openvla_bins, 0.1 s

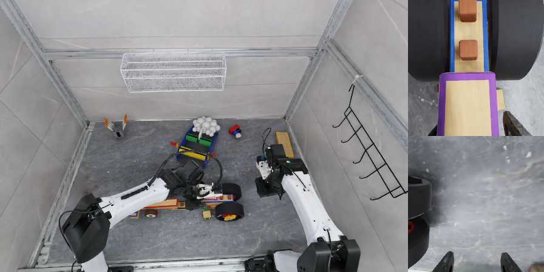R 236 214 813, -4 49 87, 98 -15 13, 45. L 3 257 826, 51 52 69, 4 78 -62, 51. Camera 912, 2 -61 -79

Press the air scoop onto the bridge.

128 128 128 128 128 128 128 129 128 127 128 129 128 148
